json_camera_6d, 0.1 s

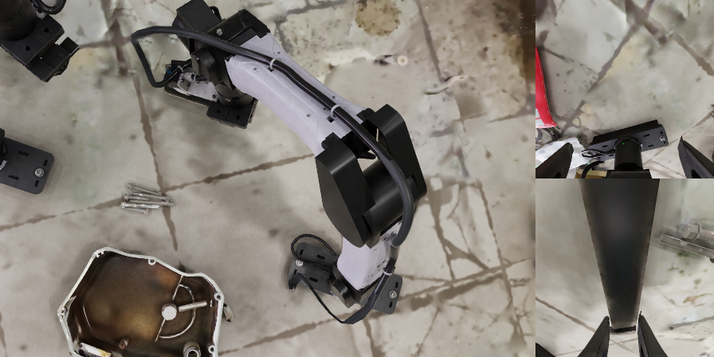R -46 -117 853, 1 15 99, 29 -95 14, 22. L -320 -182 688, -17 10 98, 76 64 7, 91. Camera 874, 18 -10 -98
{"right": {"position": [-0.046, -0.117, 0.853], "rotation": [-0.958, -0.283, 0.056, 0.288, -0.947, 0.144], "gripper": 0.022}, "left": {"position": [-0.320, -0.182, 0.688], "rotation": [0.622, -0.761, 0.186, 0.764, 0.642, 0.070], "gripper": 0.091}}

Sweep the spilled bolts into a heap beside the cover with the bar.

{"right": {"position": [-0.016, -0.176, 0.864], "rotation": [-0.971, -0.229, 0.065, 0.236, -0.961, 0.143], "gripper": 0.000}, "left": {"position": [-0.320, -0.182, 0.688], "rotation": [0.623, -0.761, 0.184, 0.764, 0.642, 0.069], "gripper": 0.092}}
